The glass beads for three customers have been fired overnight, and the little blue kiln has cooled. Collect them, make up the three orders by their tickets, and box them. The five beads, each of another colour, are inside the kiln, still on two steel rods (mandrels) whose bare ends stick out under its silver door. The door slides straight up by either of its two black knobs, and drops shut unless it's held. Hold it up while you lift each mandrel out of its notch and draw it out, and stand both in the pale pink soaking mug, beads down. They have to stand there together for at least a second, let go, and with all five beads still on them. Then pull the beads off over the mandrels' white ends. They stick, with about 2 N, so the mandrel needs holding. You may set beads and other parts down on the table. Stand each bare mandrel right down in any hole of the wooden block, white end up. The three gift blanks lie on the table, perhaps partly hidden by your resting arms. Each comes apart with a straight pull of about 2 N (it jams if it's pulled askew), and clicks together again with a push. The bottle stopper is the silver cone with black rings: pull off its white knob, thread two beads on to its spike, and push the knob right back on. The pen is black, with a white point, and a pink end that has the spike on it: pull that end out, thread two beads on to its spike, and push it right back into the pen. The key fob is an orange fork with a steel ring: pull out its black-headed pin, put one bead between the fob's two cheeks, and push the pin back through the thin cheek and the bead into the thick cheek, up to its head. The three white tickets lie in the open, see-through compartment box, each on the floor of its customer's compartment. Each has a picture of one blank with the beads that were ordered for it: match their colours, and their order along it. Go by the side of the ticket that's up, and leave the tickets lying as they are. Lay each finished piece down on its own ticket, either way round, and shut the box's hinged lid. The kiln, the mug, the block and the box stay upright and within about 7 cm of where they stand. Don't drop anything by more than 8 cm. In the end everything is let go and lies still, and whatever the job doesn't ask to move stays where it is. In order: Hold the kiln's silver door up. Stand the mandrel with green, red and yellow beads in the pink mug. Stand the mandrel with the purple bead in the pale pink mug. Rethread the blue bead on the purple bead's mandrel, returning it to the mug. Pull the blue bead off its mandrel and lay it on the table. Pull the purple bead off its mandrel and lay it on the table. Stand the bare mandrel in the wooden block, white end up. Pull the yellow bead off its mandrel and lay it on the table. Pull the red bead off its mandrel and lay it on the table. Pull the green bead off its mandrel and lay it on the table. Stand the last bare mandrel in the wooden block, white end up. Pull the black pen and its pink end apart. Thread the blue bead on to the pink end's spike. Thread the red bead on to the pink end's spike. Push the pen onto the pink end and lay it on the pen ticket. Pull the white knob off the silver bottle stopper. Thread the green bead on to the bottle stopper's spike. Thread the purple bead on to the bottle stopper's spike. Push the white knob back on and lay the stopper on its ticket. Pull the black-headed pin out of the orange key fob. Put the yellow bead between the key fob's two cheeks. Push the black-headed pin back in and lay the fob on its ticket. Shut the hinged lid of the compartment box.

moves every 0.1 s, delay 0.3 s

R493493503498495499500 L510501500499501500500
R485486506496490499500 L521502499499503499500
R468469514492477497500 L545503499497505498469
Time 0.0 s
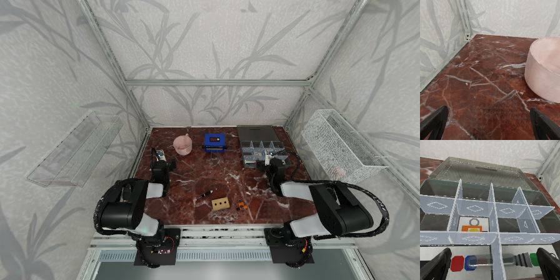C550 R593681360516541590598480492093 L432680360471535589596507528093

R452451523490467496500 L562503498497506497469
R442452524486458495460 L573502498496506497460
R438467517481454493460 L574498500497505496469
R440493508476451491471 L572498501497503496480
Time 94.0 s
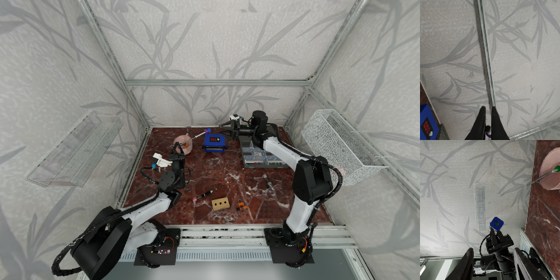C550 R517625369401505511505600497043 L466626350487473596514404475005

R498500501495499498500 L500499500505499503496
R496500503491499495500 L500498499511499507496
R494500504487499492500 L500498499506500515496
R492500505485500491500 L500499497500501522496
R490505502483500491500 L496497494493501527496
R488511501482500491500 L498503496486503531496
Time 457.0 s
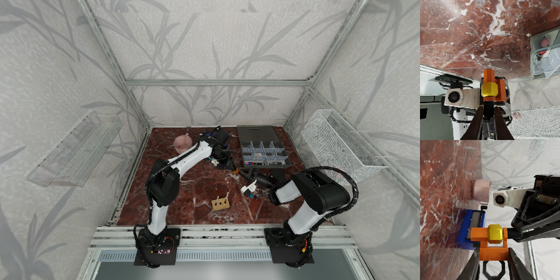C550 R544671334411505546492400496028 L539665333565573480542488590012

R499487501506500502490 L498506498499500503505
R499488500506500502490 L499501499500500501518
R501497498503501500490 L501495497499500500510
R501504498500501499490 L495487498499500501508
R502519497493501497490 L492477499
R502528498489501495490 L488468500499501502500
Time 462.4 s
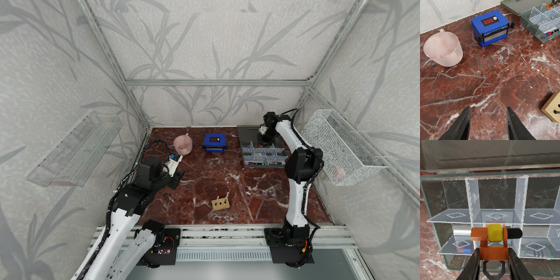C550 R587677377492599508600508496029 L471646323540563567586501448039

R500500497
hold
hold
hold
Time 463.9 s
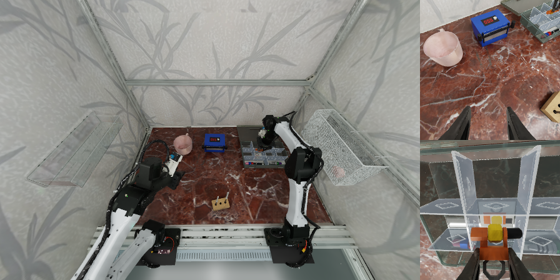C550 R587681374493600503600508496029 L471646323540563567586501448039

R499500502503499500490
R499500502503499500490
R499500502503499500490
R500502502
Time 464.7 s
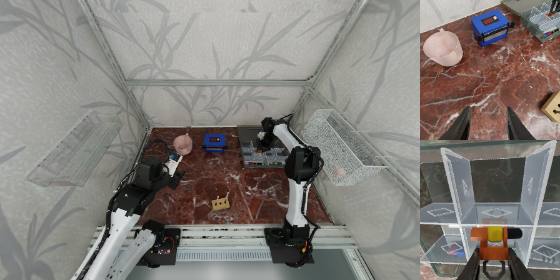C550 R587686374492600503600508496029 L471646323540563567586501448039

R500504503
R500505503502499499490
R500507502
R500509501
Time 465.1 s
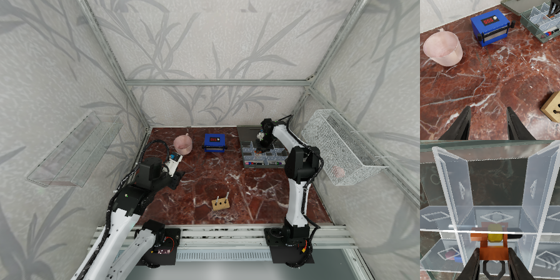C550 R587687374492600504600508496029 L471646323540563567586501448039

R500510501
R500510501500499498490
R500511502
R501513501
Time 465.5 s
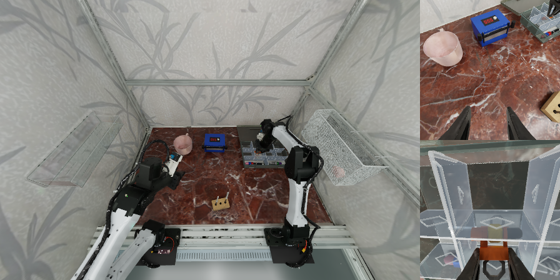C550 R586689375492600505600508496029 L471646323540563567586501448039

R502513500
R502512499498499498490
R502510498498499498490
R502509498
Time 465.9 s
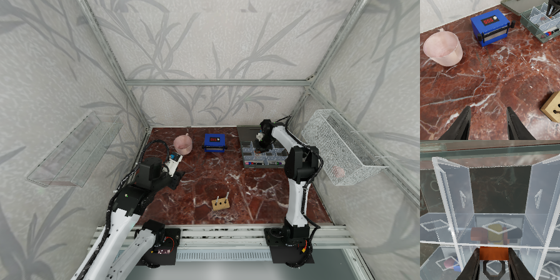C550 R586690376492600506600508497029 L471646323540563567586501448039

R502508499
R502508499
R502507499
R501505499
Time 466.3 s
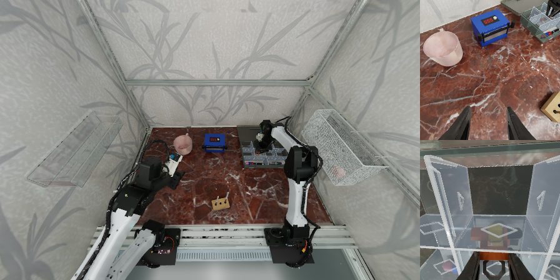C550 R586691376492600506600508497029 L471646323540563567586501448039

R501502499
hold
hold
hold
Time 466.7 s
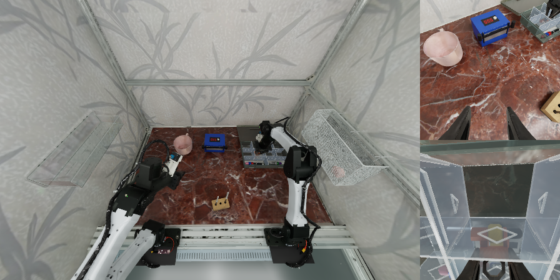C550 R587693376494600505600506497029 L471646323540563567586501448039

R500501499
hold
R500501500
R500500501
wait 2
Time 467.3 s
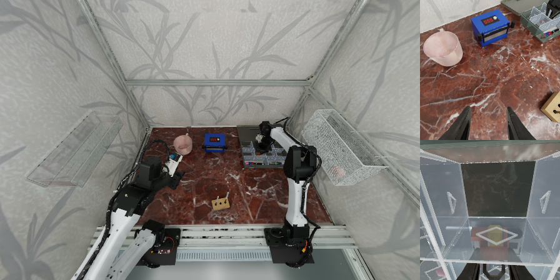C550 R587693375494600504600506497029 L471646323540563567586501448039

hold
hold
hold
R500500500500500500507
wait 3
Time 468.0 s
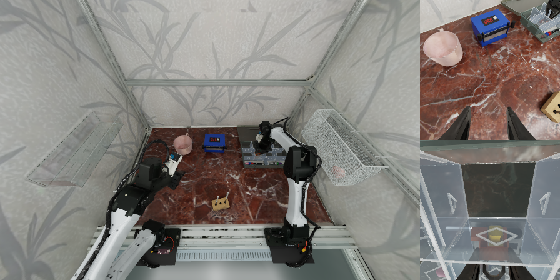C550 R587693375494600504600506497029 L471646323540563567586501448039

hold
R500500500500500500514
R500500500500500500508
hold
hold
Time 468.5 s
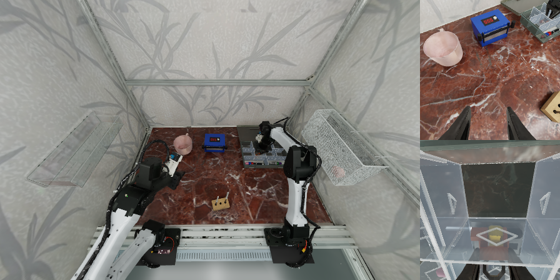C550 R587693375494600504600506497033 L471646323540563567586501448039

hold
hold
hold
R500489499
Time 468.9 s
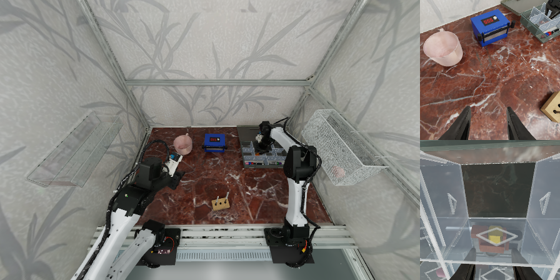C550 R587693375494600504600506497037 L471646323540563567586501448039

R500479499
R500469498501500501500
R499461499
R499459497
R500455496
R499458496
R499462494
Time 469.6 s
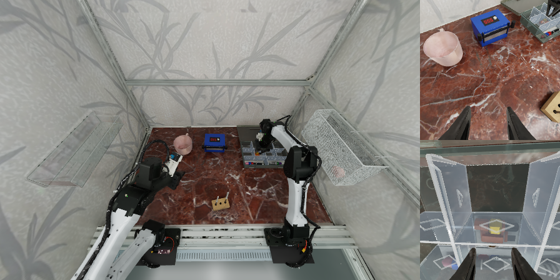C550 R587686376494600504600506497037 L471646323540563567586501448039

R499468493
R499472493
R499479494
R499485495
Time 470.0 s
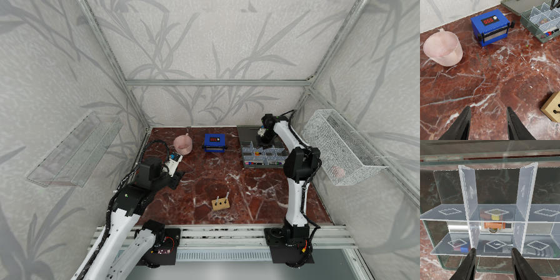C550 R587678376494600505600506497037 L471646323540563567586501448039

R499490496
R499491497
R499491499
R499491499
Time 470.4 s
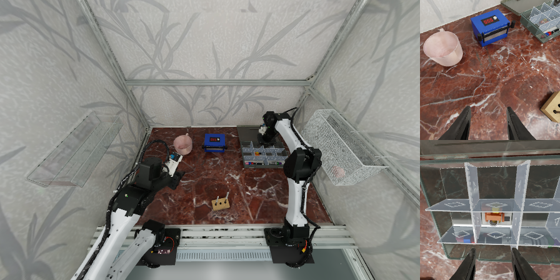C550 R587675375494600504600506497037 L471646323540563567586501448039

R499492500
R499494500
R499495500
R499496500
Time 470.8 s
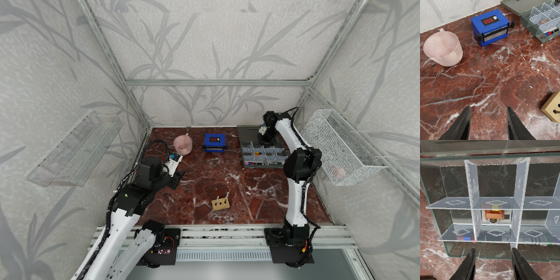C550 R587674375494600504600506497037 L471646323540563567586501448039

R499497500
R500497500
R500497500
R500497500
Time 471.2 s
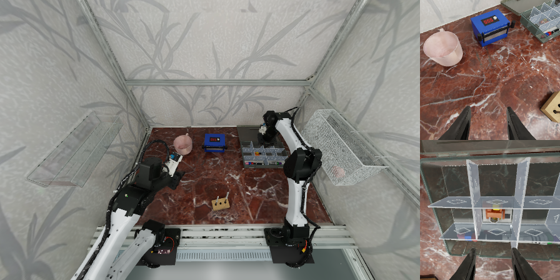C550 R586673375493600505600507497037 L471646323540563567586501448039

R500497500
R500498500
R500498500
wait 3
R500502500
R500502500
R500502500
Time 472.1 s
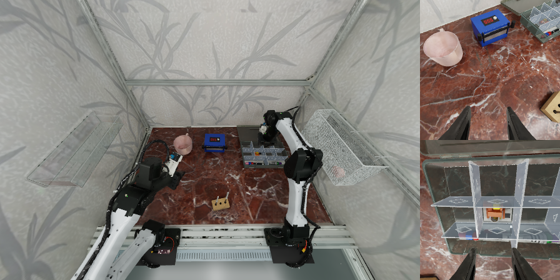C550 R586672375493600505600507497037 L471646323540563567586501448039

R500502500
R500502500
R496501509503500500500
R491500518507500500500
R480499542517500499500
R470497563526501498500
R464501581533502497500
R463508590536504497500
R466520594537505497500
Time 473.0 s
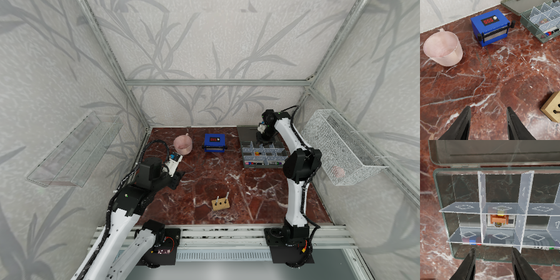C550 R581670381493598516600507501037 L471646323540563567586501448039

R468525596538506497500
R470529594538507497500
R470531592538507497500
R479528573530506498500
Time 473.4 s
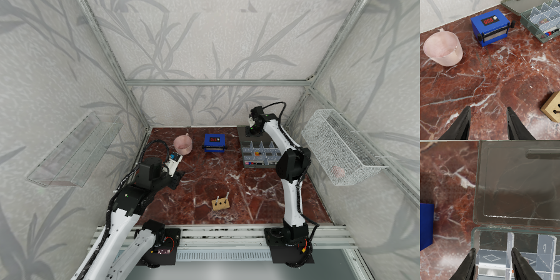C550 R568673404494588548600504504037 L471646323540563567586501448039

R489521556524506500500
R498507540518505501500
R502498532516505502500
R503499526513504501500
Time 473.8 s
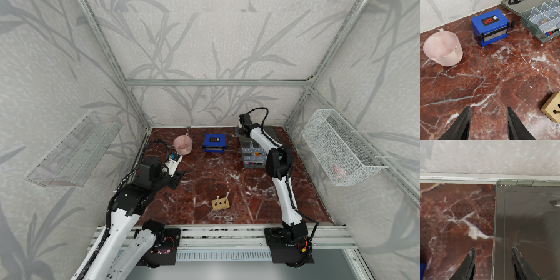C550 R559689421498576565600499504037 L471646323540563567586501448039

R504506521509504501500
R505514516506504500500
R505518513505504500500
R505516512505504500500
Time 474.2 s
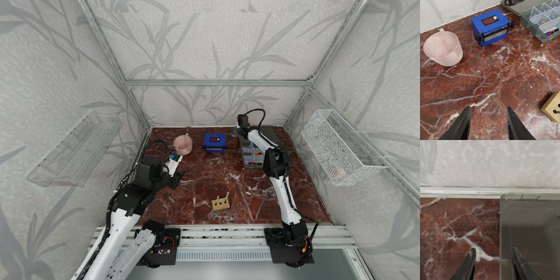C550 R558687426497569573600501503037 L471646323540563567586501448039

R505515511505504500500
R506515510504503500500
R506515509503503500500
R506514509503503500500
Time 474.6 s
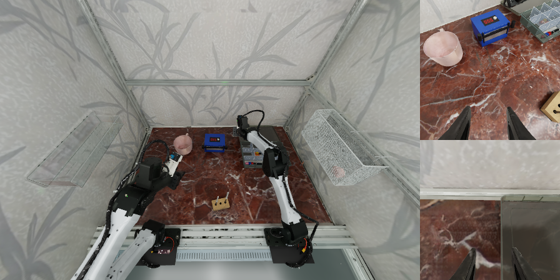C550 R558690427498568574600500503037 L471646323540563567586501448039

R505514508503503500500
R505514508502503500500
R505515508502503500500
R505512506502503500500
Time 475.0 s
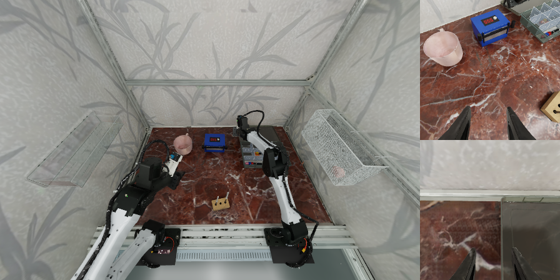C550 R558690428498567574600501503037 L471646323540563567586501448039

R504503506502503500500
R503494505503502501500
R503494503
R501495503
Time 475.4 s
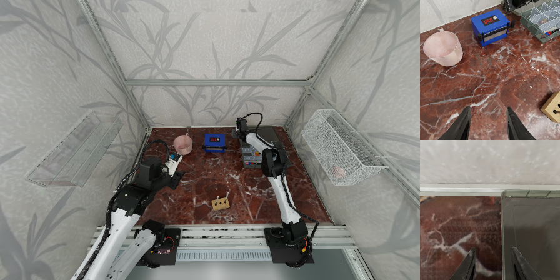C550 R558695429499567574600500501037 L471646323540563567586501448039

R500496502
R499497501
R499497500
hold
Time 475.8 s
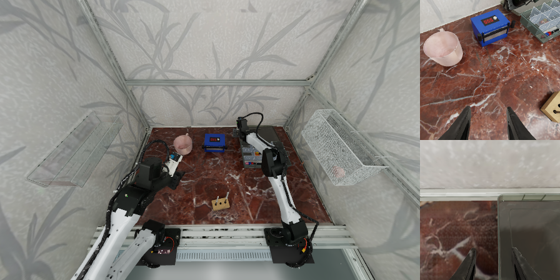C550 R559694429500566575600500500037 L471646323540563567586501448039

hold
R500500500
R501500500
R502501500
R502501499
R503502499
R502503499
R502504498
R501506497
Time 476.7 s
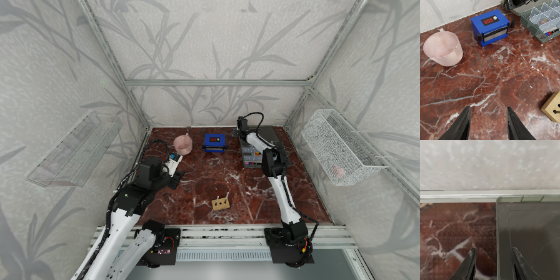C550 R559694430500565576600501500037 L471646323540563567586501448039

R501507497
R501508497
R501508497
R501509496
